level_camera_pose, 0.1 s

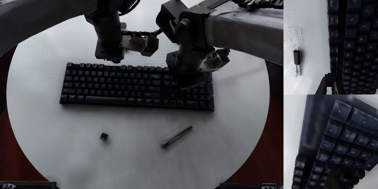R 107 508 241, 0 100 -1, 31 -1 -95, 0. L -72 480 306, 2 100 3, -9 3 -100, 16. Camera 549, 0 93 38, 100 0 0
R527627310500600499531499405000 L482620326502600503491503400016

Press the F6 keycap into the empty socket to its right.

R526633311500600499530499405000 L481626325500600499493499400000
